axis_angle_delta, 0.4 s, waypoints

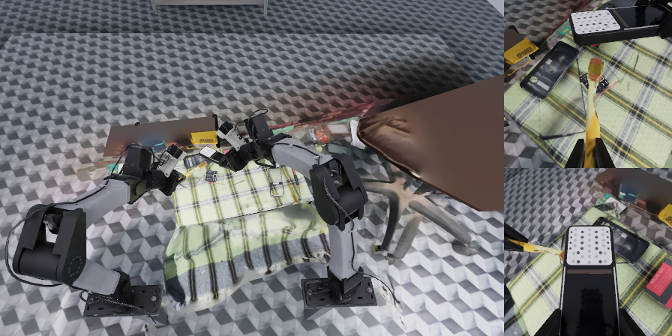R 407 19 130, 24 72 -65, 82 -51 -27, 47. L 355 164 108, 49 -53 -69, -68 -73 7, 11. Camera -160 -34 930, 55 -4 -83, -4 -100 2

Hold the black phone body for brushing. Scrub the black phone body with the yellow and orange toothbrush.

right gripper: 0.1
left position: -0.4 -0.2 0.3; rotation: -0.54 0.10 -0.83 2.1; gripper: 0.0
